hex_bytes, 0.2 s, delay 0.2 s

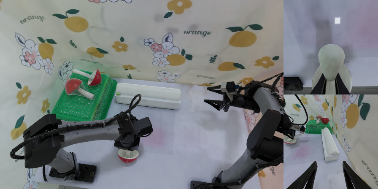R 295 664 399, -91 21 36, 34 -11 93, 59. L -59 805 211, 0 100 0, 99 0 -16, 19. Camera 864, 0 86 52, 100 0 0

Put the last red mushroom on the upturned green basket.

8008008008008008005C77FF7C562E81C7EC7DCFFF
